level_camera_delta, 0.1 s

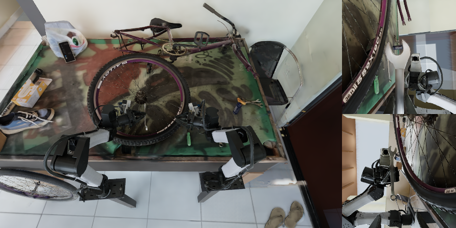R 30 798 479, -96 10 26, 12 99 6, 37. L -154 797 506, 88 18 43, 23 -97 -5, 10. Camera 978, -1 84 54, 100 1 0

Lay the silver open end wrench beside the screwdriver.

R475493488490503511501 L557494501490507481490
